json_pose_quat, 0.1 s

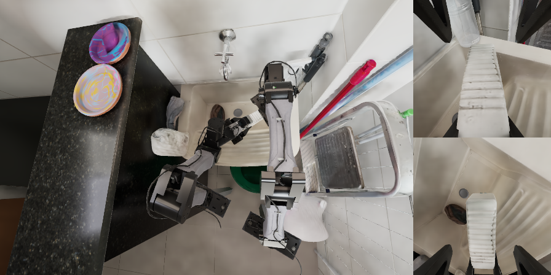R 421 70 132, 10 17 -98, -53 -83 -20, 73. L 361 121 75, 79 -39 -47, -52 -83 -19, 38. Camera 151 -10 876, 10 31 -95, 45 -86 -23
{"right": {"position": [0.421, 0.070, 0.132], "rotation": [0.095, -0.955, 0.279, -0.026], "gripper": 0.073}, "left": {"position": [0.361, 0.121, 0.075], "rotation": [0.062, 0.811, -0.283, 0.509], "gripper": 0.038}}

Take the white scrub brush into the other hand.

{"right": {"position": [0.422, 0.069, 0.134], "rotation": [0.096, -0.955, 0.279, -0.028], "gripper": 0.072}, "left": {"position": [0.362, 0.122, 0.077], "rotation": [0.061, 0.810, -0.278, 0.513], "gripper": 0.000}}
